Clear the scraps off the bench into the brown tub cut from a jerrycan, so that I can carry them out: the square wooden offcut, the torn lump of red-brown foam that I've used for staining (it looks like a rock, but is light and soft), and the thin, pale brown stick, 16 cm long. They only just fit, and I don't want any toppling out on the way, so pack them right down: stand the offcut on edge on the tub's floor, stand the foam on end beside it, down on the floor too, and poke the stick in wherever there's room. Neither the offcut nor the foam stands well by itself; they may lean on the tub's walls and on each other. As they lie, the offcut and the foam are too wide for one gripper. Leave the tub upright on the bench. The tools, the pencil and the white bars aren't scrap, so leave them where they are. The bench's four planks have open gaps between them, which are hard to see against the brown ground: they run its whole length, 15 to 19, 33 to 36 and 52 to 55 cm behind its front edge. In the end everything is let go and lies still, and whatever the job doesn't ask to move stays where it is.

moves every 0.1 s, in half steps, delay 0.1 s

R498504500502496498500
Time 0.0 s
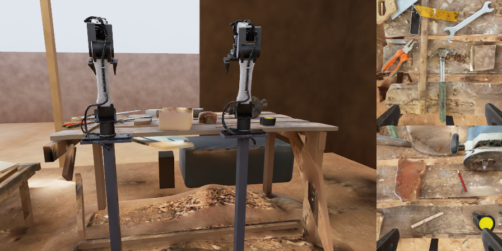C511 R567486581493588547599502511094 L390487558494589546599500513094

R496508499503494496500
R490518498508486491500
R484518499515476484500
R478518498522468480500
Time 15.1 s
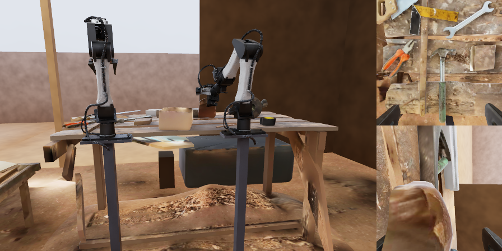C511 R529525609464549579502415553094 L390487558494589546599500513094

R502522500477504502500
R504524501477504502500
R505522497481504503500
R506526491483502503500
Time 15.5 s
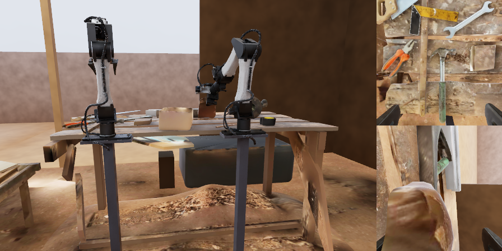C511 R529524612464552577502417556094 L390487558494589546599500513094

R504526487486502501500
R504526487486502501500
R502524488486502501500
R502524488487502502500
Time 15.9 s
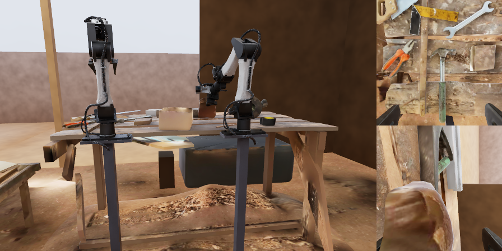C511 R529526611464554576503419559094 L390487558494589546599500513094

R502518490489502502500
R501514492494502501500
R501508496
R502506498
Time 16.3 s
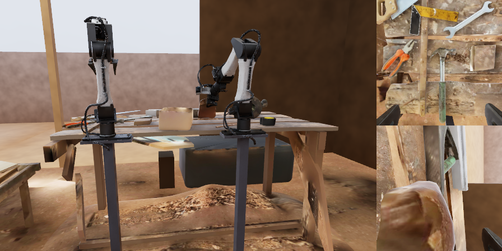C511 R530527610464556574504421561094 L390487558494589546599500513094

R502504498
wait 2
R500504498
R500504498
R501508494500500500495
R499512492500500500495
R500516490500500500492
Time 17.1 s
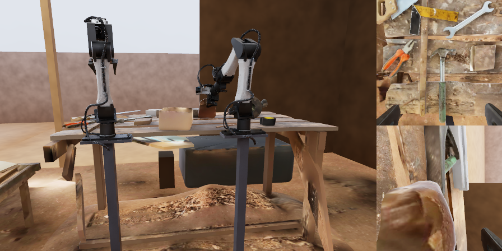C511 R530528610464557574504422562090 L390487558494589546599500513094

R500514490500500500492
R497508491502500500492
R497506493504500501492
R497504491506500501492
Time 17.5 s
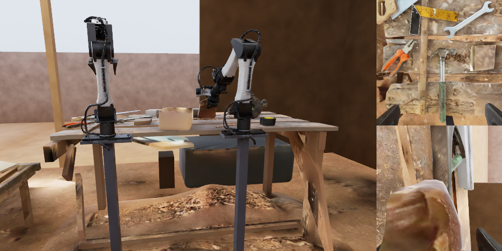C511 R530531608464559573503423564078 L390487558494589546599500513094

R496502491506500501492
R495496493506500501492
R497490495508500501492
R499486496508500501492
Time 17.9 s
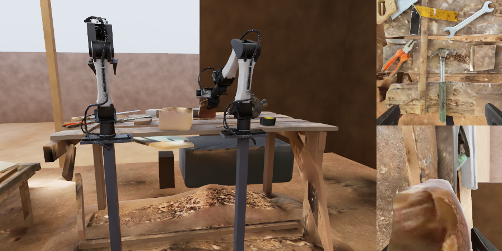C511 R531533607465559572503424564065 L390487558494589546599500513094

R497484493508500501492
R496474489508500501492
R497468485508500501492
R497444469506502501492
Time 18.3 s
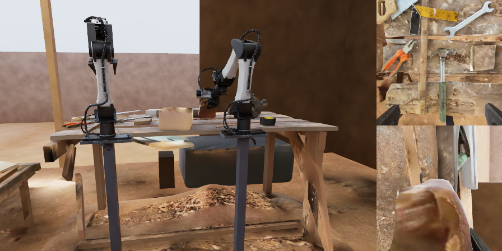C511 R531533607464559573504423564057 L390487558494589546599500513094

R496426455506500501492
R488410441498502500492
R483398438492504501495
R473386434480506500495
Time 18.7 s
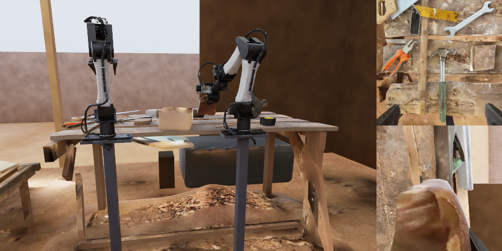C511 R528522599462560571504425566055 L390487558494589546599500513094

R471382426471508501506
R471390414464510500500
R471406401460510497500
R475434400458510495500
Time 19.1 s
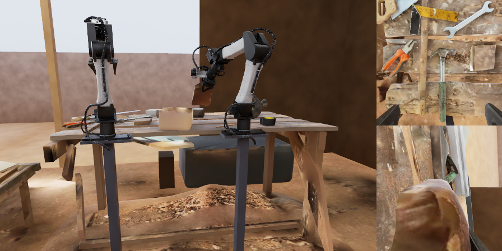C511 R519502590459567563506433574056 L390487558494589546599500513094

R478458405461512493500
R482480418463512491500
R479490423465514490500
R473486426469512492500
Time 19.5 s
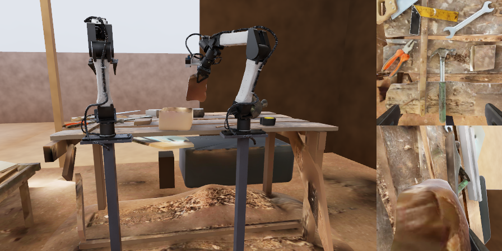C511 R510494575460578548506450586056 L390487558494589546599500513094

R466478427472512495500
R482484450481512495500
R482488452483512495500
R475492447483512495500
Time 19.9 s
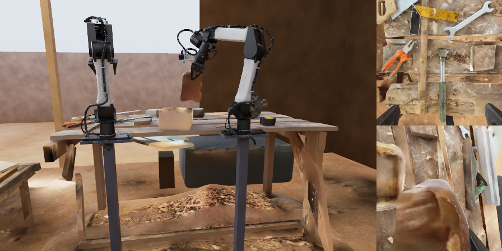C511 R504492567460583539507460591055 L390487558494589546599500513094

R462486438481510495500
R469486448486508498500
R470488452484510497500
R474492451484510497500
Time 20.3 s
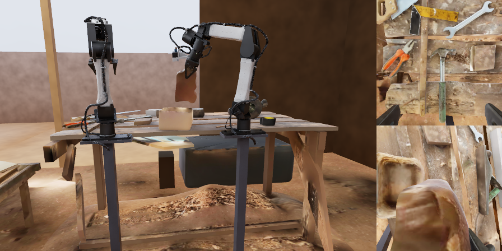C511 R496491558461587531508470595055 L390487558494589546599500513094

R466488451486508498500
R470492454487506496500
R489492472492506497500
R491496480494506497500
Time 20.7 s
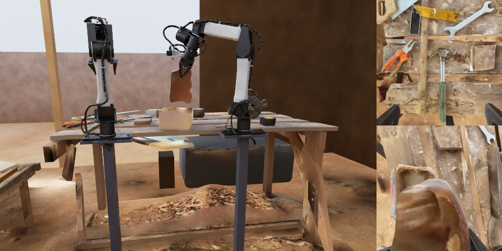C511 R489490552461589525510477597055 L390487558494589546599500513094

R493496481496504497500
R485496479496502497500
R485496483
R488496486498502498500
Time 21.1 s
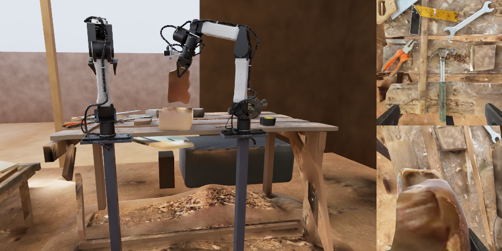C511 R487491550462590523512480597055 L390487558494589546599500513094

R490494486498502498500
R491494484
R491494484498500498500
R496496487
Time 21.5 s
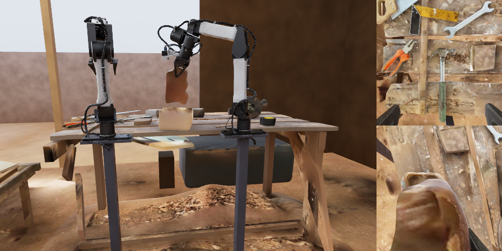C511 R484491548462590522513482597055 L390487558494589546599500513094

R499494492
R503494492
R503492492
R503494492
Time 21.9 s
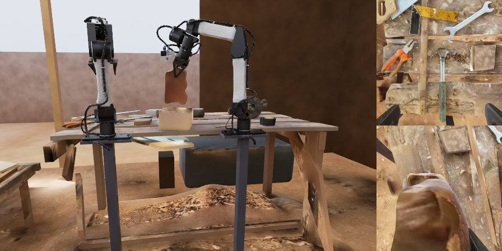C511 R484491548463590521514483597055 L390487558494589546599500513094

R503494492
R505496495
R505498497
R504498501
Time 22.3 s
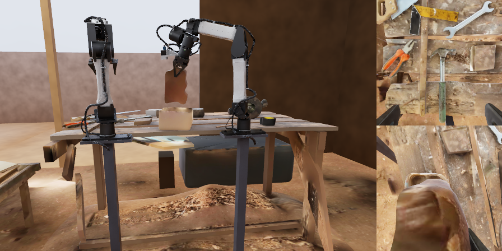C511 R484491547463591521513483598055 L390487558494589546599500513094

hold
hold
hold
hold
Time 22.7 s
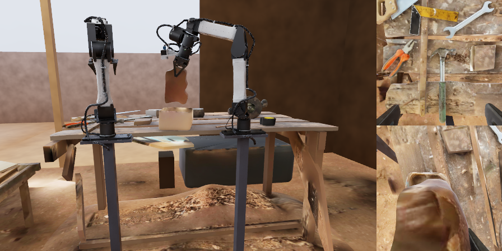C511 R484490547463591521512483598055 L390487558494589546599500513094

hold
R500506502500500500500
R499512504498500500500
R495532507494500497500
R492550509491502496500
R488568510489500496500
R483576515486502500500
R477576514486502501500
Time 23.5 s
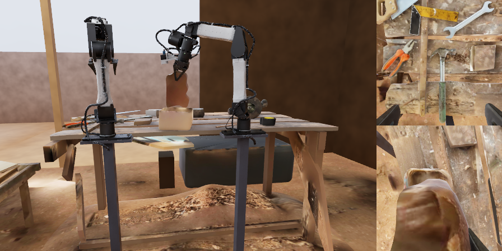C511 R485498548468593518513485598055 L390487558494589546599500513094

R475574514483500505500
R476570510484498507500
R478568510484498507500
R481562507486498508500
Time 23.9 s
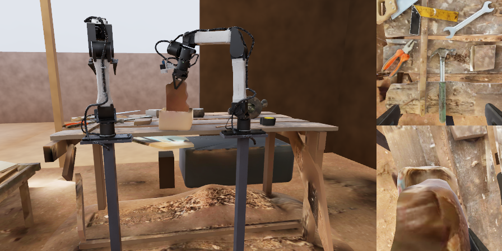C511 R484510550470594513516492598055 L390487558494589546599500513094

R482554507486496508500
R485546503488496508500
R487540504488494508500
R489538502491494506500
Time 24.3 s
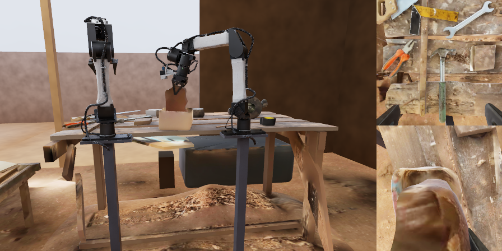C511 R483515551469594510516495599055 L390487558494589546599500513094

R490534500491494506500
R492530499491496504500
R492530499491496504500
R494532499491496504500
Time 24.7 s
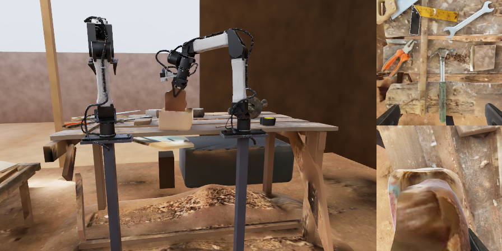C511 R482518552467594508516497599055 L390487558494589546599500513094

R496534499489496504500
R496530499491496503500
R496526499491496503500
R496520499493496503517
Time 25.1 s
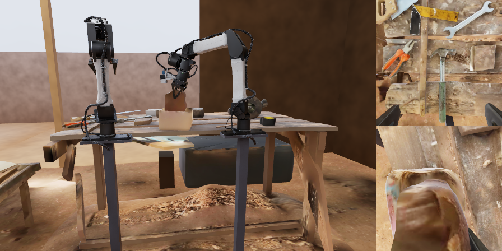C511 R482520552467594507516498599055 L390487558494589546599500513094

R496520497493496503517
R496518497493496503510
R499520496493496503500
R501518494494496501500
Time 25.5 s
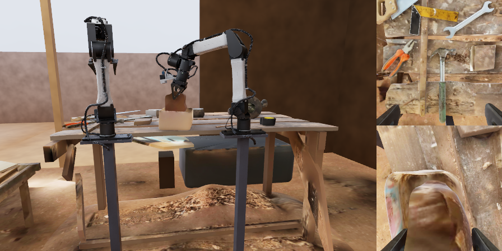C511 R482521552466594506515500599071 L390487558494589546599500513094

R501512496
R499504496
hold
hold
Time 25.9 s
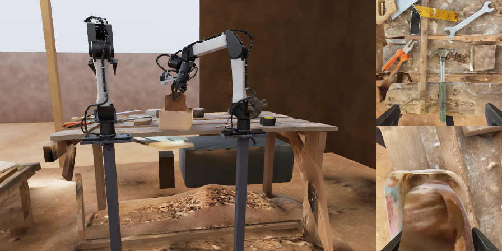C511 R482522552465594504514501599071 L390487558494589546599500513094

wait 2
R502492500
R502482500
R504456499
R506428499
R505406497
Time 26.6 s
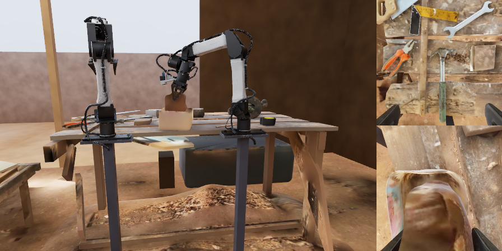C511 R481518552465594504514501599071 L390487558494589546599500513094

R507402493502500498500
R486438477508494491500
R464474461517490485500
R447506454524488482500 L503506507
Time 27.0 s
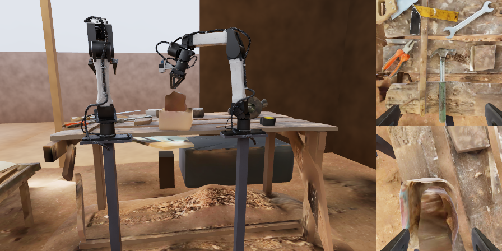C511 R475507549463593506508497600071 L390487558494589546599500513094

R440516459530490481500 L506510511498500500500
R445508478533498488500 L507514516
R440506495538500493500 L514532533492498499500
R435508503541500495500 L519550552488496498500
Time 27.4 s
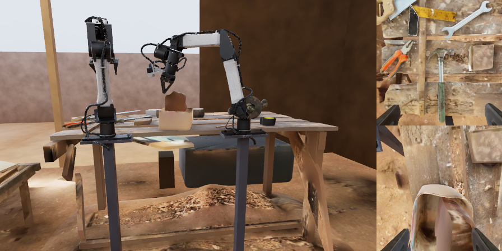C511 R467512542470595511498488599071 L392488560495589546599499511094

R443500512537502498500 L516548550488496498500
R439508522537502498500 L514552555488494500492
R436512531541502499500 L514550557490492500492
R442508530536502500500 L515546553491492503495
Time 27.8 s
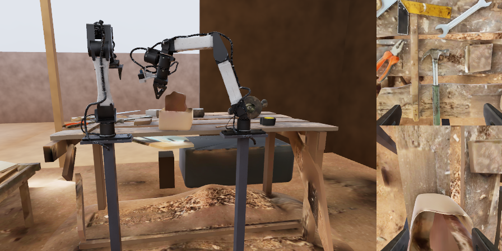C511 R458518541474594523494475597071 L396495567498592539600498510087

R443518536539500499500 L514550555489492502500
R443520545541500499500 L514550555489490502500
R443516549541498499500 L513548553491492503500
R441524555541498499500 L516546558492492501493
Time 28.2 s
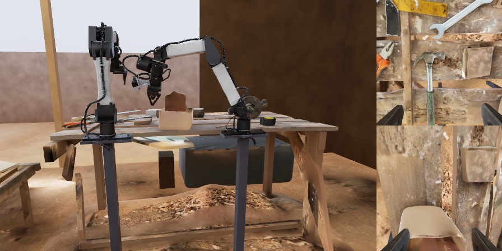C511 R450526545477591534491463593071 L400504575498595532599498511086

R443526557541498497500 L516542560494492501493
R447522558539500499500 L516536560493492503500
R447524560541500499500 L517536562493494503495
R448524564541500499500 L520538560493494503500
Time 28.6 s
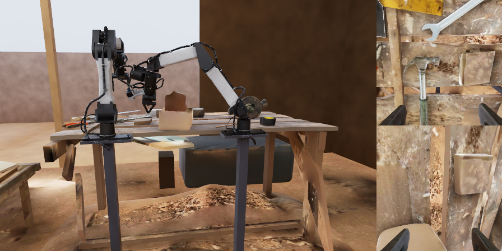C511 R444536551481587545486453587071 L404511583499597525599498512078

R448520562541500499500 L518536556493494503500
R448526562539500499500 L522546557493494503500
R452530563539500499500 L526550559491494503500
R464514553533502500500 L520540548493494503500
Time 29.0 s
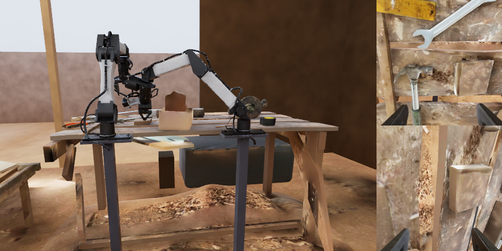C511 R437546557482582554481443580071 L408518591499598521599498513076

R472512552528502501500 L522546547493494503494
R475510550524504502500 L525550543491494503494
R478496543522504504500 L518538536495494503500
R482502544518504503500 L524548535493496503500
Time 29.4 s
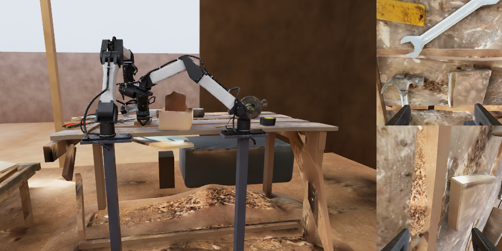C511 R434552562482579559479439576071 L413526597500599517599498513070

R486504544516504503500 L529554532491494503500
R485508548516504503500 L536564535491494503500
R489518549514506500500 L541574532491496503500
R492526547513506498500 L542576524491496503500
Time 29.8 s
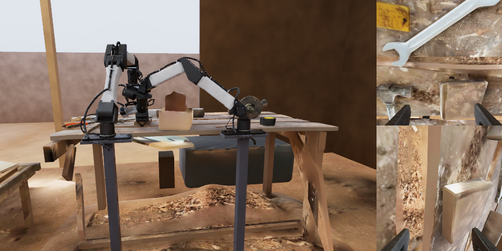C511 R432554566481577561480436575071 L418535601500599512599498514070

R490522543510504500500 L541572523493496503500
R491512527508502499500 L541572523495494503500
R493506515508502499500 L541574522495494503500
R495500505506502499500 L529572517495494503500
